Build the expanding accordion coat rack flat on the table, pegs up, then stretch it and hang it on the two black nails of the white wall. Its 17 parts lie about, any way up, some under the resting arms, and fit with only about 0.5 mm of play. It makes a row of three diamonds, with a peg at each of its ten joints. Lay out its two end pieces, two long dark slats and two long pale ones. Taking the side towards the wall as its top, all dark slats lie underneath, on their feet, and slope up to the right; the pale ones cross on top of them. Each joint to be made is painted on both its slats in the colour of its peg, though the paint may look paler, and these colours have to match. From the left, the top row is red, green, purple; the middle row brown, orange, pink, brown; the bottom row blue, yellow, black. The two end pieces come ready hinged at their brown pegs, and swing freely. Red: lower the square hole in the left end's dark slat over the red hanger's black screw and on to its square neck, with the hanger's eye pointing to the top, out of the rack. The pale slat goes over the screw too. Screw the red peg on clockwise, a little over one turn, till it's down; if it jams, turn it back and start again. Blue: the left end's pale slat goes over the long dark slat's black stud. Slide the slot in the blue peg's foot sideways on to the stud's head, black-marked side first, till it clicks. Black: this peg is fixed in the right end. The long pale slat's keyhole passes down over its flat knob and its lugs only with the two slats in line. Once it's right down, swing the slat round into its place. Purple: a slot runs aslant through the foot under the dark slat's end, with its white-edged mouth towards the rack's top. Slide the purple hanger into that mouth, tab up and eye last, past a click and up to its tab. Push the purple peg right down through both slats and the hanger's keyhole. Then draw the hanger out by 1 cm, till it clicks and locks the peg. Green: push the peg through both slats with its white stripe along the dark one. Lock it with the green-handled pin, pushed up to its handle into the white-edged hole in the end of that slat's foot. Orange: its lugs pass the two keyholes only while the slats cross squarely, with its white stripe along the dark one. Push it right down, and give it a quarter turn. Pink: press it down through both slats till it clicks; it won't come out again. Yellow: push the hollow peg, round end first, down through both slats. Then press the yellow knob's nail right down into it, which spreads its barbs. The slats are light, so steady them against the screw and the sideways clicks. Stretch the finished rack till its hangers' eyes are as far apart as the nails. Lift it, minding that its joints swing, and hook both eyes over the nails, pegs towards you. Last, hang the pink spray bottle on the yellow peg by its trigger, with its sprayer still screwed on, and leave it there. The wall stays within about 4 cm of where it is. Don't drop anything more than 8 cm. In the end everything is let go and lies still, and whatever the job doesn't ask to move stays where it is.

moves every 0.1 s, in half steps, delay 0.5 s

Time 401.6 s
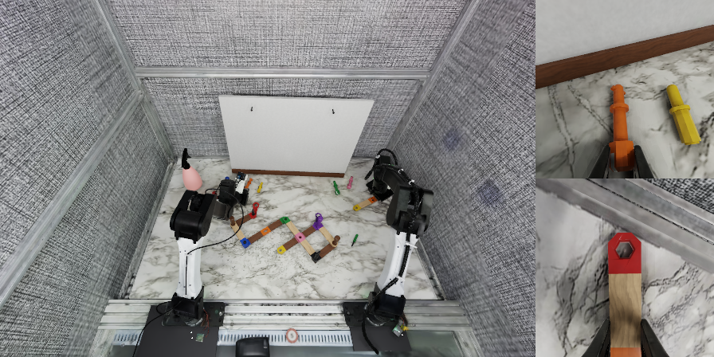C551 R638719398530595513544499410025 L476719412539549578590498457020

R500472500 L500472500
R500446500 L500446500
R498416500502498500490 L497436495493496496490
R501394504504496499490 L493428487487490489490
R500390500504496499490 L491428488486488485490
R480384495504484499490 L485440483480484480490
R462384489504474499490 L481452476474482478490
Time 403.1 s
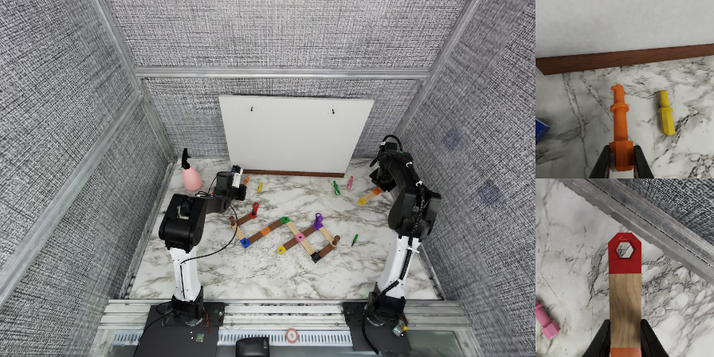C551 R631698395527595515558496419025 L474710407537560571593479470020

R411464492513468501490 L477458469476478477490
R409466490513468501490 L477458469476476479490
R408468488513468501490 L479458468476476479490
R410468486511468503490 L481458468476476479490
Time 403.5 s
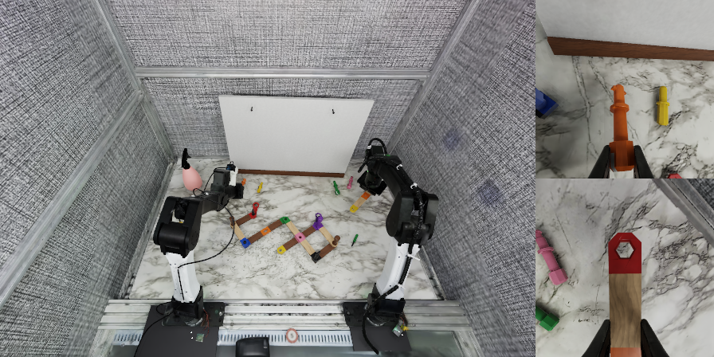C551 R616699390523596516572494431025 L471707403536565567593467482020

R410468486511468503490 L479458466476476479490
R410468486511468503490 L477458467476476479490
R409472484511468503490 L478458464476474479490
R409472484511468503490 L478458464477474481490
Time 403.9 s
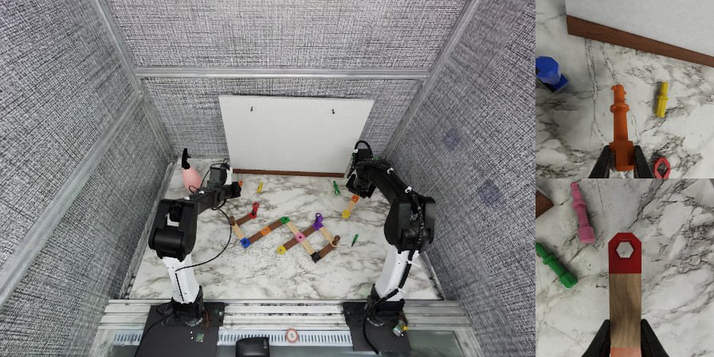C551 R602698387520596520582495444025 L469704400536570562591458496020

R409472484511468503490 L480460464477474481490
R409472484511468503490 L480460464477474481490
R409472482512470505490 L478460462477474481490
R409472482510470506490 L480460462475474482490
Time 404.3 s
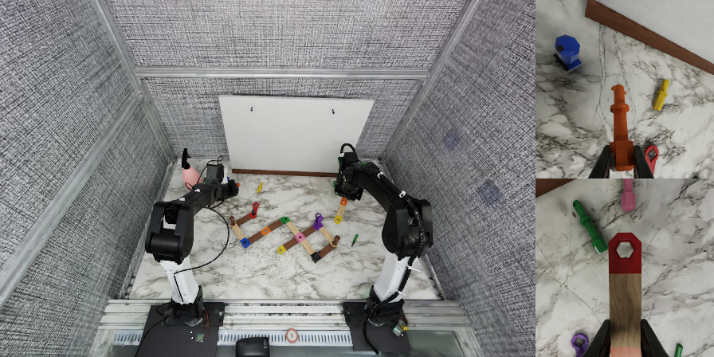C551 R588697384515596523591495459025 L467702396536574557586450511020

R409472482510470506490 L480460462475474482490
R409472482510468506490 L480460462475474482490
R407470483510468506490 L481462457475474482490
R407470483510468506490 L480462455475474482490
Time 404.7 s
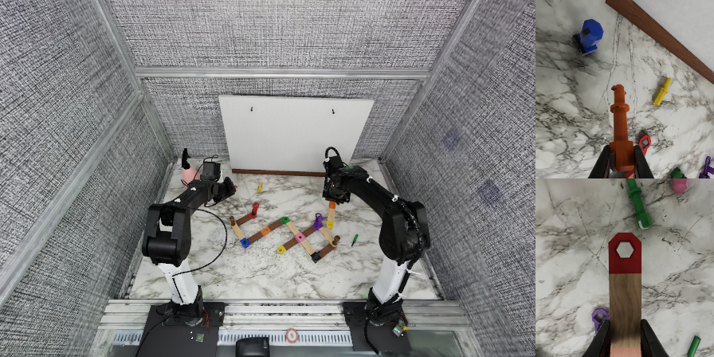C551 R574697381511596526597496475025 L464699393536578552580446526020

R405470483510468506490 L481460457475474484490
R404468487510468508490 L483460457475472484490
R402470488510468508490 L483460457475472484490
R402476488508470506490 L482462455475472484490
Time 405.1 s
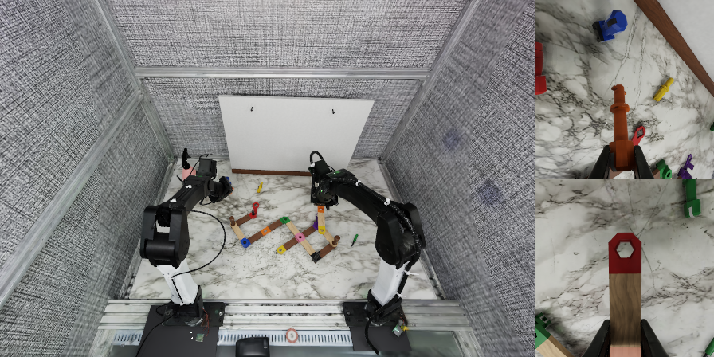C551 R562697378507596527599496489025 L462697390536581547573444539020

R401484486505470505490 L480462455473472484490
R401490484503468505490 L482462455473472484490
R404492481503468503490 L484462454473472484490
R406492479503468503490 L483466451473472484490
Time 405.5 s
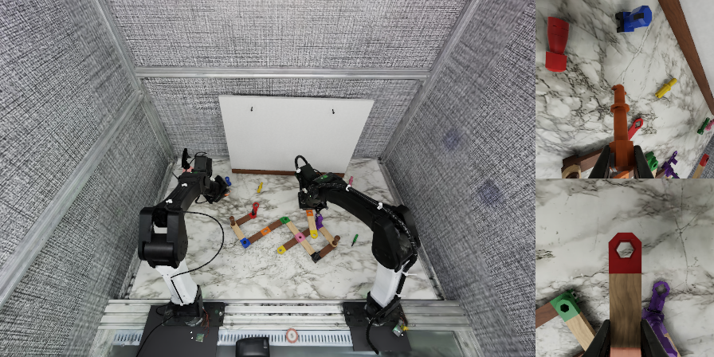C551 R546695373500596530600497509025 L460694386537583541562445556020

R404490479503468503490 L483468451471472485490
R403490477501468504490 L483466451471472485490
R403494477501468504490 L486464452471472485490
R405498477501466504490 L487468450471472485490
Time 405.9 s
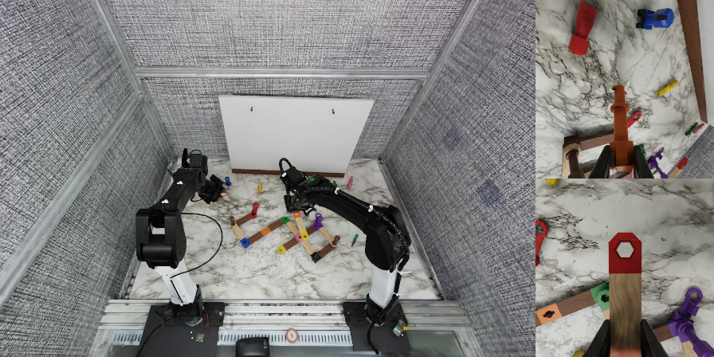C551 R531694370494595531597498525025 L457691383538585536551448568020

R407502474501466504490 L487472448469472485490
R422522479501474504490 L487472448467470486490
R438536483501484504490 L487472450470472487490
R452542490501490504490 L490476451472474487490
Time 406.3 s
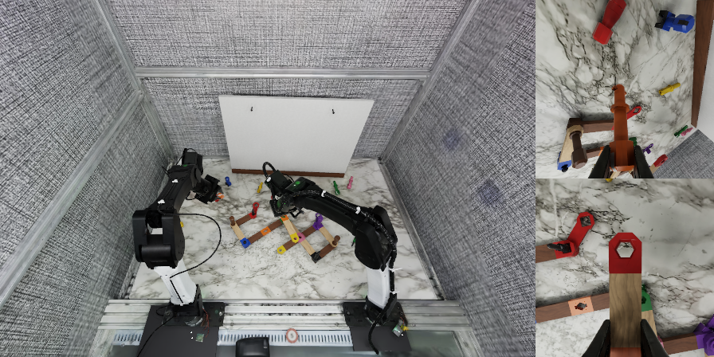C551 R516694368489595530591498541025 L455688380539586532539453579019

R460536498503494503490 L492482453472478489490
R471524499503496505490 L490480451470476487490
R480512501 L490478453470474487490
R484504502 L490480451468474488490
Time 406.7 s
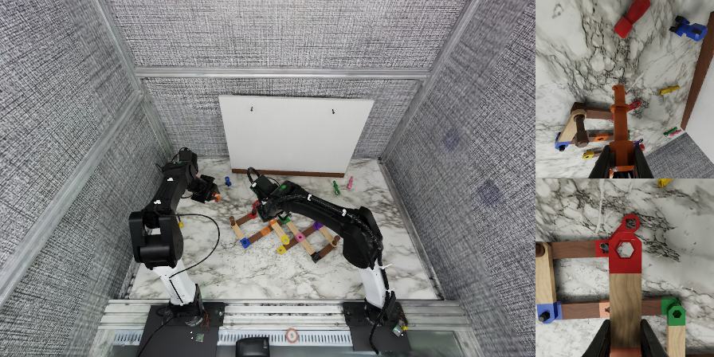C551 R505697364485595527585498553025 L453685377541587528527460588019

R486500502 L494490454472480489490
R486500502 L495492456473482490490
R487500499 L495492458473482490490
R489502499 L493490458471480491490
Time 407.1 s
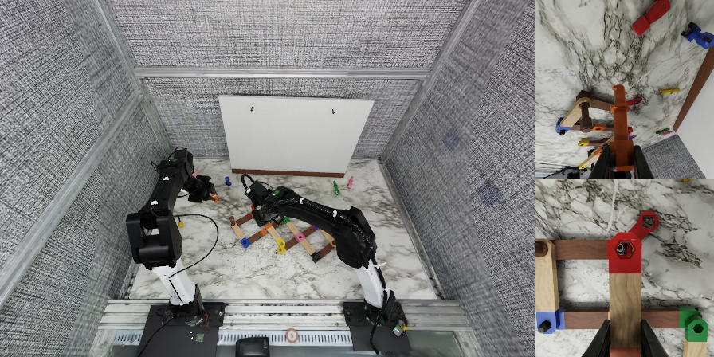C551 R502702363485595527584498555025 L451683375542587525517466592019

R493502498 L493490458470478489490
R496502499 L495494458470480489490
L498496461475486492490
L502498467480490493490
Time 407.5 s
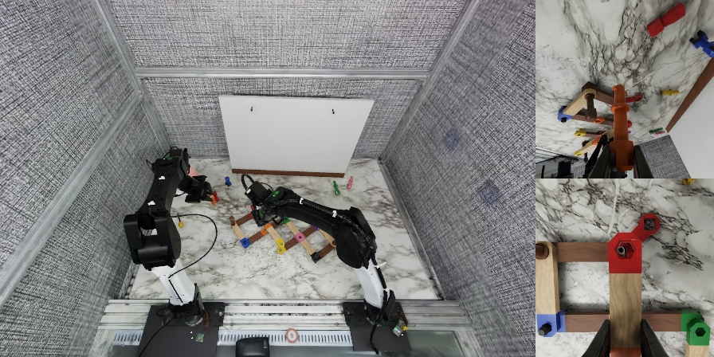C551 R501702364483594528584498555025 L449680372543588521507473596019

L503498470482492494490
L503500470484494496490
L501500473484494496490
L501500473484494496490
